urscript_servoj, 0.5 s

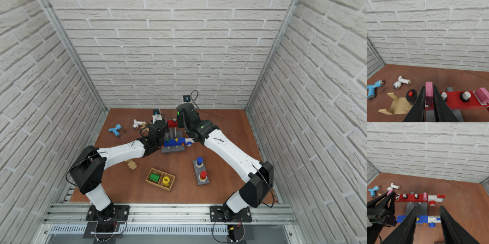R joints 41 87 88 -34 28 17, 386 -81 319, 86 12 -49, 14 -99 0, 40. L joints -43 100 65 18 -49 -12, 434 72 235, 97 12 -19, 12 -99 -1, 11. Camera -140 -73 889, 64 1 -77, 1 -100 0
servoj([0.7180, 1.5255, 1.5282, -0.5906, 0.4933, 0.2934]) # right
rq_move(140) # right
servoj([-0.7504, 1.7506, 1.1422, 0.3056, -0.8561, -0.2175]) # left
rq_move(222) # left

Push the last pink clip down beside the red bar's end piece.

servoj([-0.7408, 1.7607, 1.1303, 0.3628, -0.8593, -0.1933]) # left
rq_move(255) # left
